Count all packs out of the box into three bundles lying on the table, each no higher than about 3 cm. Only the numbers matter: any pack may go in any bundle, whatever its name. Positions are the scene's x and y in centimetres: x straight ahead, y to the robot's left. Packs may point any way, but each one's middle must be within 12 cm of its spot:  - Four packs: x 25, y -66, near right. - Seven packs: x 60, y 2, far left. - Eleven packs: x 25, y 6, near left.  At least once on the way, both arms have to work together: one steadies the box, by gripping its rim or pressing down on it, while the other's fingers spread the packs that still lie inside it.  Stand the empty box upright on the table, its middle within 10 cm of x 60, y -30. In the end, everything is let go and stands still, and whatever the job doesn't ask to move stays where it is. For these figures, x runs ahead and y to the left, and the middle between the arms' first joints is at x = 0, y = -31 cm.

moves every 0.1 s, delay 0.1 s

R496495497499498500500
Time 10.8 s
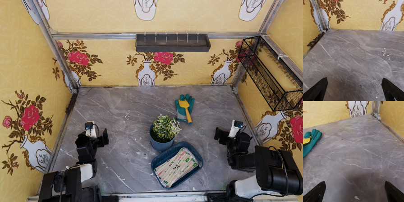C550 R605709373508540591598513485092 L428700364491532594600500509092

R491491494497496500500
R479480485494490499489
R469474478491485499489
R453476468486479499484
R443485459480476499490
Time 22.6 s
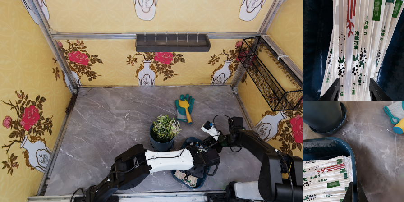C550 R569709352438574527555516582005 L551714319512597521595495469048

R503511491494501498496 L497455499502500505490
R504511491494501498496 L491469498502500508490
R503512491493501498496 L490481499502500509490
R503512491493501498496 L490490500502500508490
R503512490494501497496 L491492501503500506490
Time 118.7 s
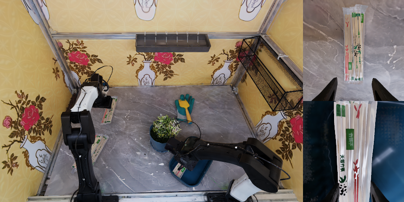C550 R546722331513597522580503440044 L432701403501595530600501493059

R503506501499500499490
R502506501499500499482
R502506502499500499482
R503506502499500499483
R503506501
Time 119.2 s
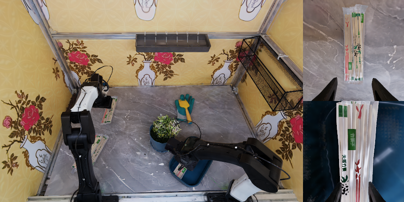C550 R547722331513597522580503440038 L432701403501595530600501493059

R502506501
R502506501
R503506501
R502506501
R502506502
R502506501
R502506501
R502506502
R502506501
R502506501
R502506501
R503496501
R503486501
R503474501
R503461501498500499490
R503451500
R504445499498499500490
R508449495497499499490
R510454493496499498490
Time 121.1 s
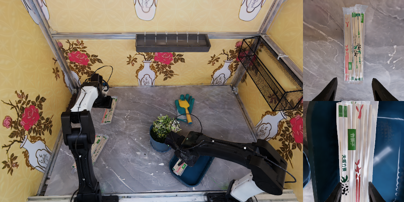C550 R546710333513597522580503440038 L432701403501595530600501493059

R510464492495499498490
R510471492496499499490
R508479493496499500490
R506483493497498501490
R503485495498498502490
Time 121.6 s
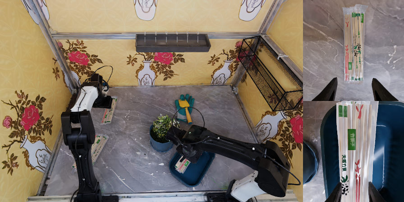C550 R548702332516597520579499439038 L432701403501595530600501493059

R501486496498498502490
R500486496499499503490
R500486497499499503490
R500489497499499503490
R501493498
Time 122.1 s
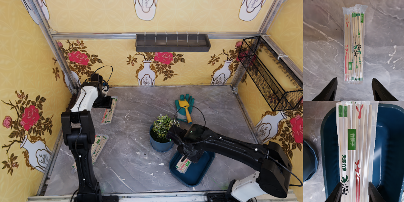C550 R548700331516597519580499440038 L432701403501595530600501493059

R501498498
hold
hold
hold
hold
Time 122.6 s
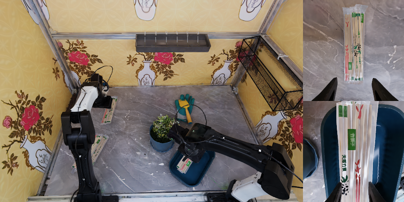C550 R548698331515597518580499441038 L432701403501596530600501493059

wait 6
R506501503500499500490
R513501505500497500490
R530501509501493500490
R545502510501488500490
R561502513500483500490
R567502517500478500490
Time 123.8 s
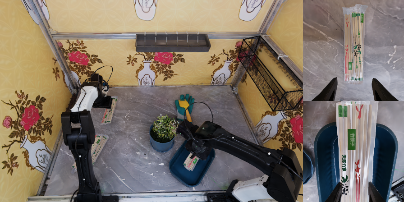C550 R559698334513597519582500443038 L432701403501596530600501493059

R569505519500474499490
R568507519499470499490
R563517519499469499490
R559525520500469500490
R546536519501472500490
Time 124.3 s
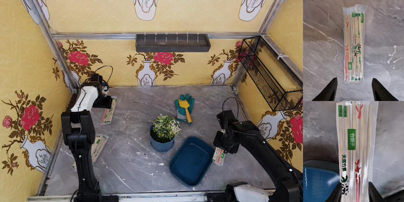C550 R591699342511598519590499455038 L432701403501596530600501493059

R536541520502475501490
R522541520503479501490
R515538519504483501490
R508533517506488501490
R505532514506492501490
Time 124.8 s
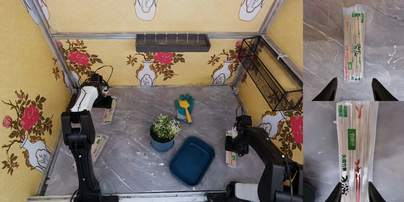C550 R605713345507598517596498472038 L432701403501596530600501493059

R501528511505494501490
R499524510505496501490
R498516509505497501490
R498510507504498501490
R498506505503499501490
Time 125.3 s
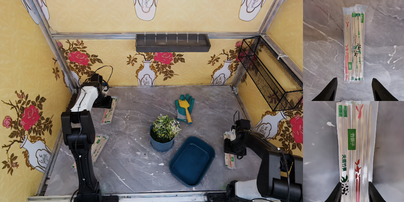C550 R607722347506598520598498478038 L432701403501596530600501493059

R497506503
R497506501
R497507500
R497506500
R497504500500499502514
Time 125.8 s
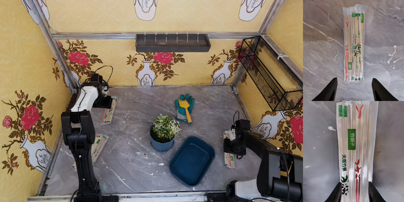C550 R607723348506597522598499479038 L432701403501596530600501493059

R498503499500499502512
R499494501503500500510
R500487504506500499500
R501473505508500498500
R502460508510500498500
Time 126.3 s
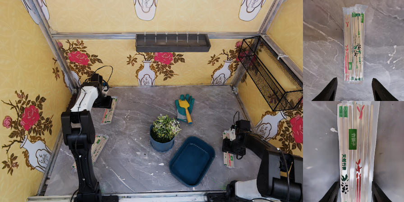C550 R607722349505597525598500479050 L432701403501596530600501493059

R498460507508497499500
R494465507505493500500
R484466504503485502500
R475464502502479504500
R464460503504471506500
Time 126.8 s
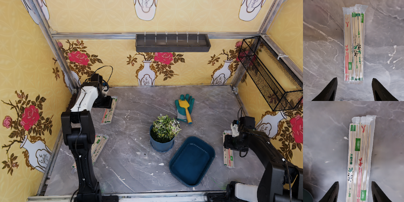C550 R606712351503595532599502484050 L432701403501596530600501493059

R457460504505466507500
R455469502505463508500
R456477500504461509500
R456483500505461509495
R455487501505460509495
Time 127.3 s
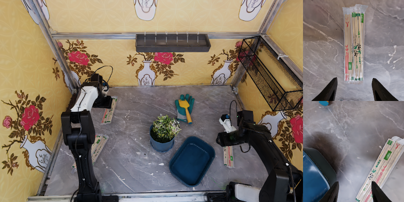C550 R592702352482593533597510523050 L432701403501596530600501493059

R455490502505461509500
R457491503505463509500
R463490503506469508500
R468490503506473507500
R476489502505480506500
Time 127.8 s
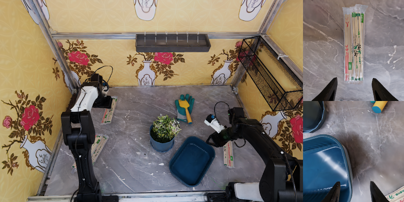C550 R576702352460589522575518563045 L432701403501596530600501493059

R481489503504484505500
R487489502503490504500
R491490501502494503500
R494490501502497503500
R495490501501498502500
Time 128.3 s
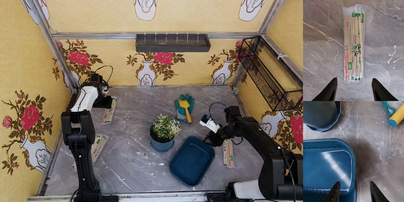C550 R571702352453586517562518576045 L432701403501596530600501493059

R495491501
R496491501
R496492501
R497495499
R498498498
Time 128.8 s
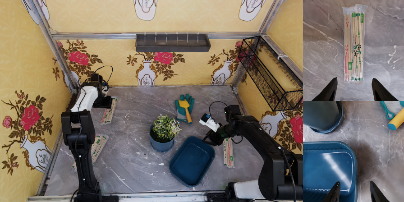C550 R570700353452586518561518577045 L432701403501596530600501493059

hold
hold
hold
hold
R500504500501500500495
R500510500501500500495
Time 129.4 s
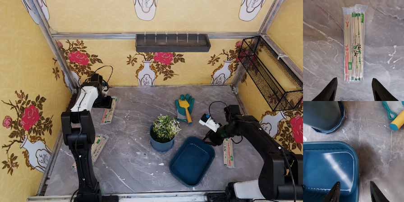C550 R569700352451586517560519578044 L432701403501596530600501493059

R500519499501500500493
R500527498
R500528498500500500491
R500526501501500500493
R500523503501500500491
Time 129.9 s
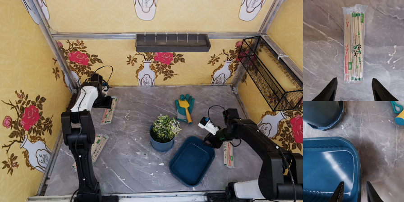C550 R569705351451586517560519578032 L432701403501596530600501493059

R500522502500500500494
R500516502
R500512501
R500509500500500500492
R499509499499500500492
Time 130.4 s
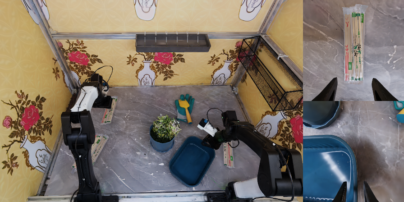C550 R569709352451585518560518578023 L432701403501596530600501493059

R499509498499500500489
R499508498498500500493
R500504499499500500494
R499502500
R499500501500500500492
